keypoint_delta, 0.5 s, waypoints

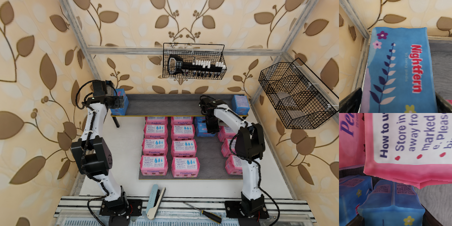R 271 799 541, 25 96 13, 0 13 -99, 57. L -321 638 620, -3 70 71, 100 0 5, 92. Camera 882, 0 77 64, 100 0 0

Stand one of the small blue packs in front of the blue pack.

R500500500500505459500494540 L504508503508502497498503499
